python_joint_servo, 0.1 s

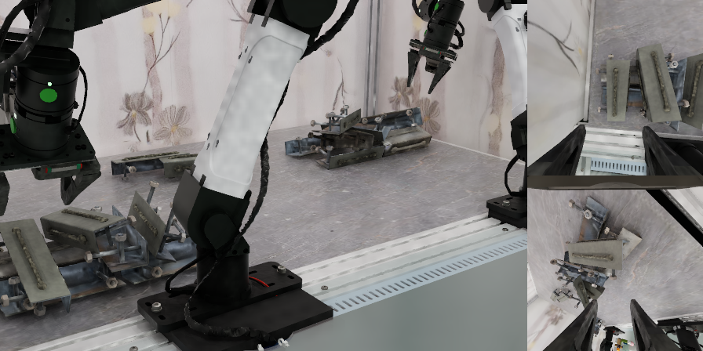R joints -21 124 117 -85 -19 31, 398 -416 152, 10 30 -95, -80 -55 -26, 45. L joints 77 67 52 -66 25 75, 108 492 149, 46 6 -88, 4 -100 -4, 72. Camera -628 649 401, 80 -51 -30, -54 -84 0
right.servo_j([-0.372, 2.160, 2.038, -1.484, -0.336, 0.536])
right.gripper.move(0.045)
left.servo_j([1.346, 1.172, 0.909, -1.160, 0.442, 1.311])
left.gripper.move(0.072)

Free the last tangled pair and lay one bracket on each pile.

right.servo_j([-0.361, 2.158, 2.056, -1.495, -0.335, 0.520])
right.gripper.move(0.057)
left.servo_j([1.347, 1.170, 0.934, -1.186, 0.443, 1.312])
